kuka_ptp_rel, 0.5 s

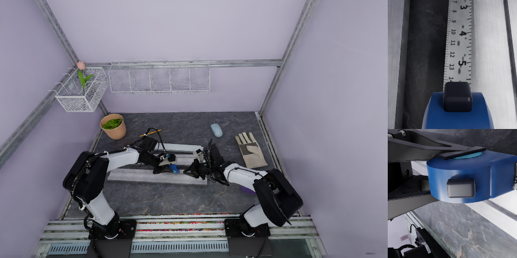R joints 32 84 37 4 -44 60, 230 -20 109, 7 87 -49, -11 -48 -87, 0. L joints -24 101 54 -23 41 63, 275 56 55, -3 -72 -69, -100 6 -1, 28. Camera -123 -58 877, 63 -1 -77, -1 -100 0

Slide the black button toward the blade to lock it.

R: PTP_REL {A1 7.84, A2 10.08, A3 10.69, A4 2.20, A5 4.69, A6 4.61}
L: PTP_REL {A1 10.41, A2 0.02, A3 0.50, A4 -10.37, A5 2.44, A6 14.05}
L: GRIP(0.0)
